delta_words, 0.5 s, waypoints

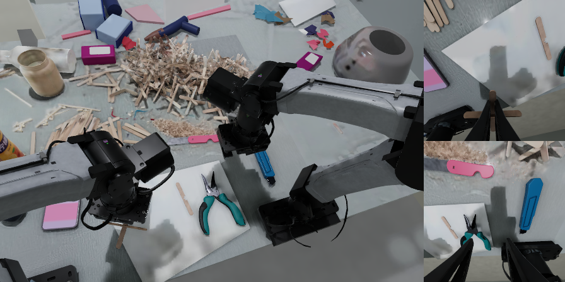R 123 602 333, -2 100 2, 97 1 25, 54. L -112 616 179, -1 100 -1, 99 1 -14, 8. Camera 703, 9 85 51, 99 -11 0

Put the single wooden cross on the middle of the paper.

R right 86 down 19 away 37 tipnear 1 ccw 1 tipright 1 open 1 L right 89 down 41 away 25 cw 18 close 8
